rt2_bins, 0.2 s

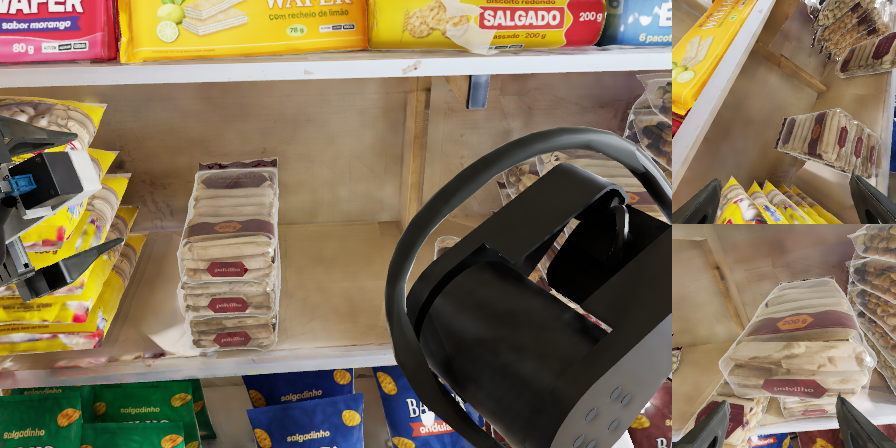R 243 -374 176, 99 3 -14, 0 -99 -17, 75. L 217 153 290, 73 -66 -15, -47 -33 -82, 91. Camera -249 -23 534, 85 -7 -52, -8 -100 0

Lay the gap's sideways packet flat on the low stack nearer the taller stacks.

0 139 124 127 124 128 128 50 128 128 128 128 128 128 0
